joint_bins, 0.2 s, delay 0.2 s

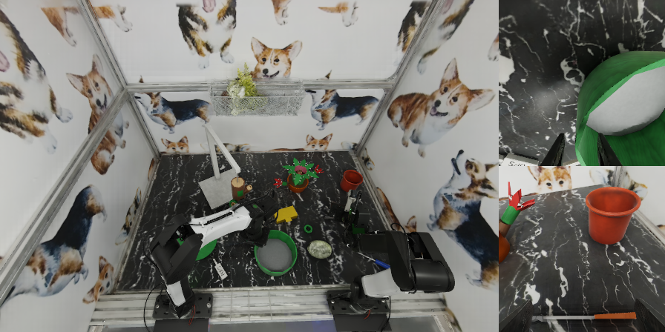R joints -5 84 17 40 7 6, 353 -351 68, 87 -19 -46, -23 -97 -3, 95. L joints -51 100 71 -56 5 -32, 195 42 71, -2 -11 -99, -33 -94 11, 32. Camera -129 70 893, 66 -1 -75, -2 -100 -1

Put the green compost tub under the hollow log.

128 128 128 128 128 128 255 128 130 126 130 128 128 82
